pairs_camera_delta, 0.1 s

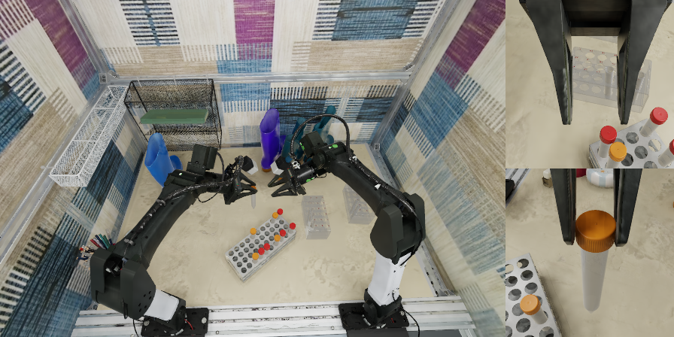R 67 67 775, -85 46 23, -23 -74 63, 35. L -1 60 745, 85 15 50, 23 75 -62, 20. Camera 887, -1 -63 -78

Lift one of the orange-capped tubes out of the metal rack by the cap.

R: position x=-16 y=+7 z=+9 rotation rx=+1.4 ry=+4.8 rz=-2.4 grip=+1 | L: rotation rx=+0.1 ry=+0.0 rz=+0.0 grip=-3
